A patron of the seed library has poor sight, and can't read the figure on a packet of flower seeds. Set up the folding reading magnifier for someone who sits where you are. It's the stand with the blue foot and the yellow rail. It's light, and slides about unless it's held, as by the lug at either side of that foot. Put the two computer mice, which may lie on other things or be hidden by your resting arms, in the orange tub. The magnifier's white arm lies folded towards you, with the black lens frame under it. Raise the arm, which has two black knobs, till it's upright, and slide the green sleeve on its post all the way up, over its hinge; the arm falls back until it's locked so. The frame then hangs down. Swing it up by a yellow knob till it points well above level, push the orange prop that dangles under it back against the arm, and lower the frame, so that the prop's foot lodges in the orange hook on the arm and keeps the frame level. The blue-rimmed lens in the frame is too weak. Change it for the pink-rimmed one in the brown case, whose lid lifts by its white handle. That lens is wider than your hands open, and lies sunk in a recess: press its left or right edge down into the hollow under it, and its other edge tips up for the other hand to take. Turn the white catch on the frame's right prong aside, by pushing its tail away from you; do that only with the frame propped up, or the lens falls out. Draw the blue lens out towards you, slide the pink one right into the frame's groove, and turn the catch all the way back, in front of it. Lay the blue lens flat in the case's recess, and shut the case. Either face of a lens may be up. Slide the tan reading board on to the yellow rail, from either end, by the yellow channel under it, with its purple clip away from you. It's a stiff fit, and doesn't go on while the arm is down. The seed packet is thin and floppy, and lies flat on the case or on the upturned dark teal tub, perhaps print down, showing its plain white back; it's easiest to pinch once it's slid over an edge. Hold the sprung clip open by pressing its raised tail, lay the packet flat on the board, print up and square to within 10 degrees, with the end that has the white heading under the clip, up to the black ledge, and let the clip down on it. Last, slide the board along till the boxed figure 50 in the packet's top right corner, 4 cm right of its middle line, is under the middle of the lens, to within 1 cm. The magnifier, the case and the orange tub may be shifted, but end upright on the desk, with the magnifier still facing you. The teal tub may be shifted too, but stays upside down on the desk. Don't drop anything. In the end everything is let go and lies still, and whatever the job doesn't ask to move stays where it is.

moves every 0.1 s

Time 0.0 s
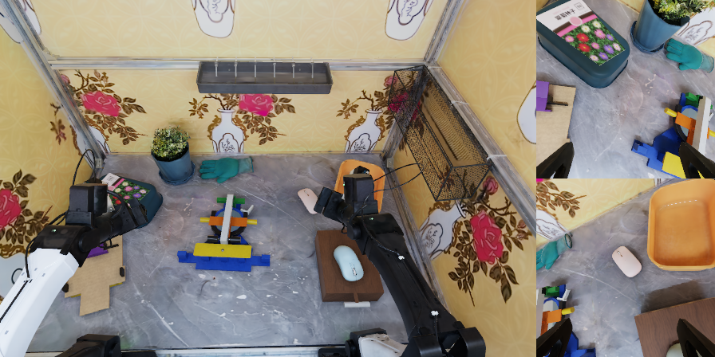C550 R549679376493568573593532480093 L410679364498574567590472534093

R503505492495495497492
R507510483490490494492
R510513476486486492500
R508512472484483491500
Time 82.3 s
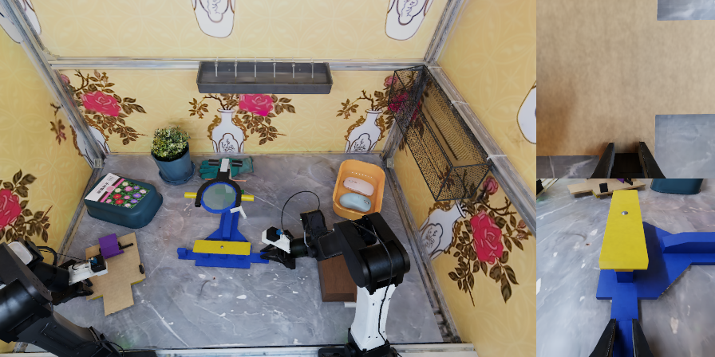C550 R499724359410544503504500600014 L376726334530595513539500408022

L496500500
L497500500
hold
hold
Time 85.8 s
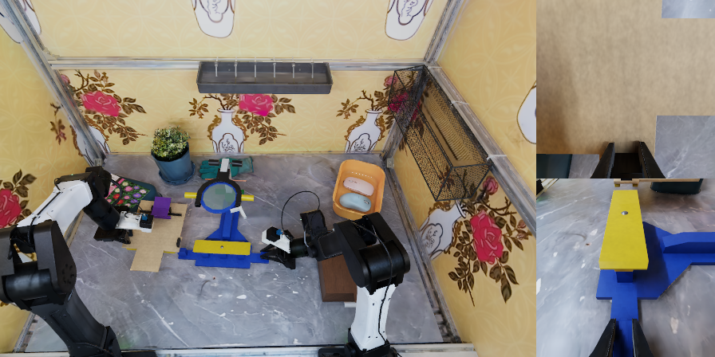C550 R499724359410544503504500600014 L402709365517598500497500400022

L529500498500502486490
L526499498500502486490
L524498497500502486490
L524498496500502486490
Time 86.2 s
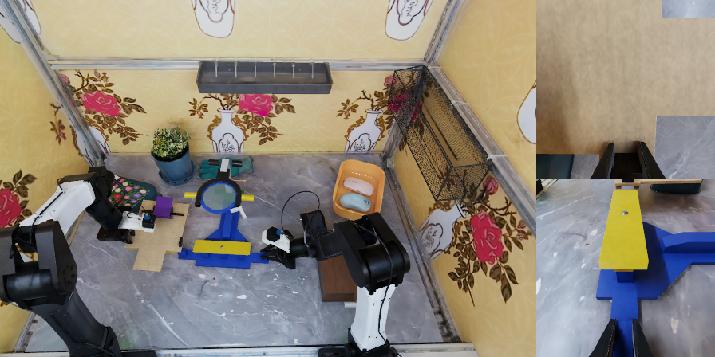C550 R499724359410544503504500600014 L403709365517598500497501400022

L524498496500502486490
L524498496499502486490
L523496497500502486490
L520495498500502488490
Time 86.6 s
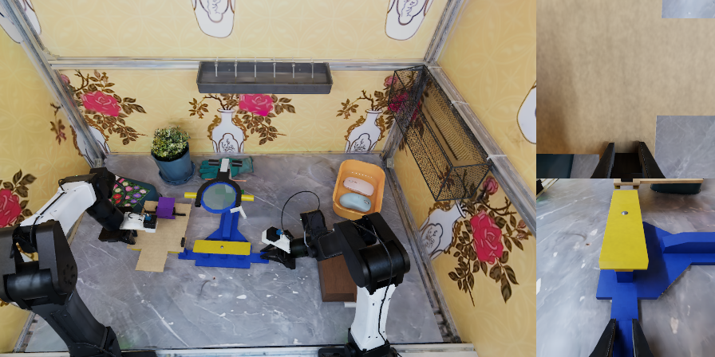C550 R499724359410544503504500600014 L405709365521598500497501400022

L517496498500502489490
L513497498500502492490
L509498499500501494490
L506499499500501496490
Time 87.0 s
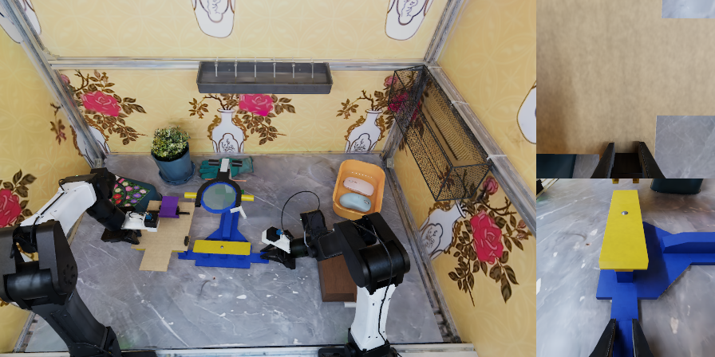C550 R499724359410544503504500600014 L408709364528596500496501400022

L503499499
hold
hold
hold
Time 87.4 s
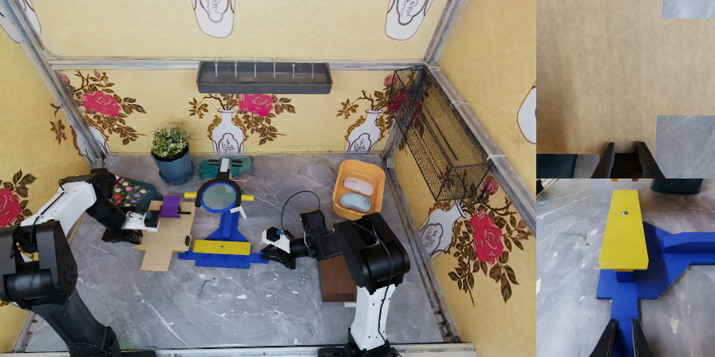C550 R499724359410544503504500600014 L409709364530595499495501400022

hold
L502502500
L505503500
L505503500
L505502502
L505502504
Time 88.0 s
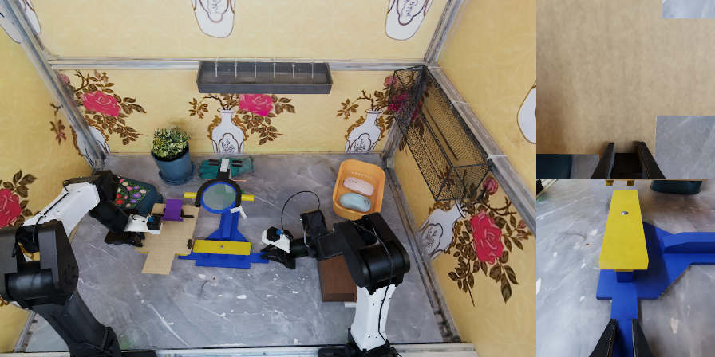C550 R499724359410544503504500600014 L411710363530595497494499400022

L504501505502498501490
L505501506502498501490
L506501506503497501490
L505501506503497501490
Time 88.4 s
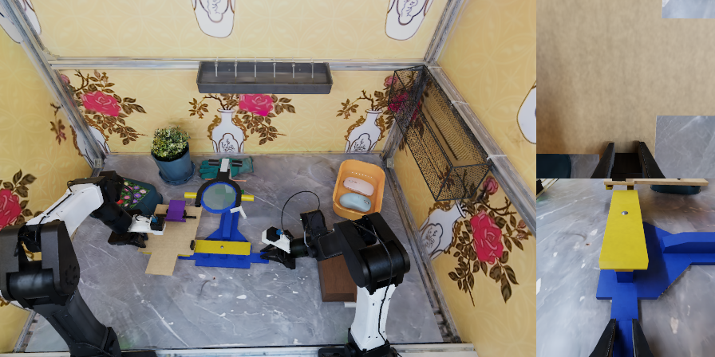C550 R499724359410544503504500600014 L413711362530595496494498400022

L502500505502498501490
L500497507503498501490
L499496507503498501490
L499496507503498501490
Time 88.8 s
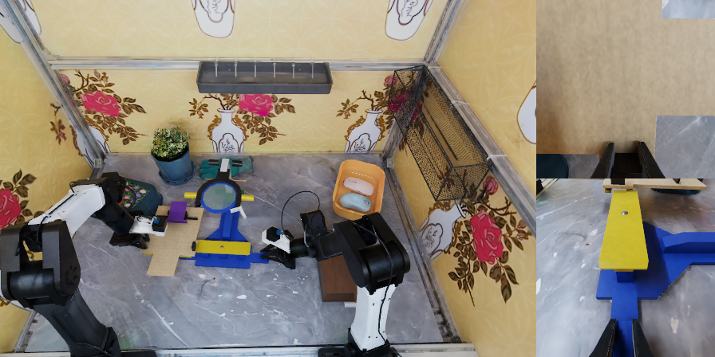C550 R499724359410544503504500600014 L414712362530595496494498400022

L499496507503498501490
L499496507503498501490
L499496506503499501490
L499496505
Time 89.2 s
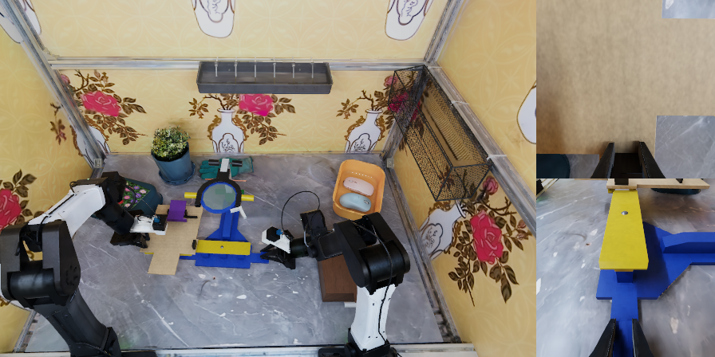C550 R499724359410544503504500600014 L414712363530595497496499400022

L499496504
L498496503
L499497502
L499498502
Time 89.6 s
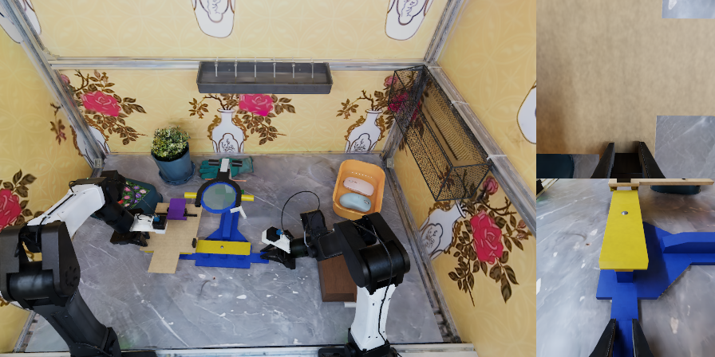C550 R499724359410544503504500600014 L414711364530595499496500400022

hold
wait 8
L499503499
L500505499
L500508500
